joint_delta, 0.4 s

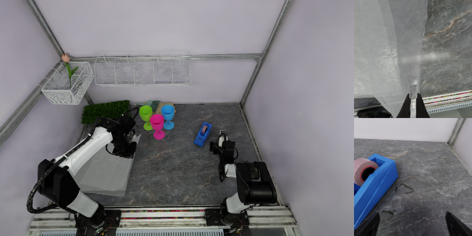R joints -2 89 20 44 4 -3, 380 -332 67, 91 -10 -41, -8 -99 7, 91. L joints -25 92 81 -78 7 -18, 251 165 143, -4 -13 -99, -12 -98 13, 8. Camera -114 -67 887, 64 -1 -77, -1 -100 0

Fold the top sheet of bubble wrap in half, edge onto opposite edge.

L507521599383530527492
